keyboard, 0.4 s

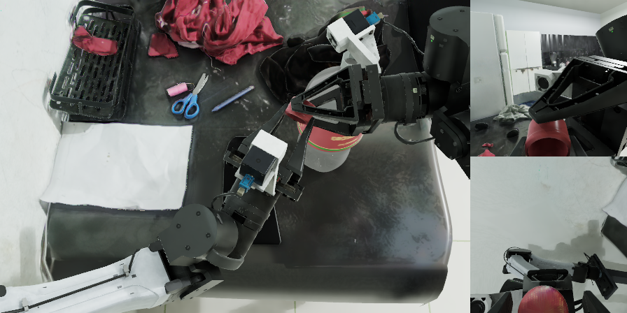R 51 489 289, -99 11 -3, 9 95 29, 58. L 43 494 276, 51 -31 80, 86 10 -51, 34. Camera 870, -6 91 42, 100 7 0

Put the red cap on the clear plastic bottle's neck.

R> x13 L> f1 x5
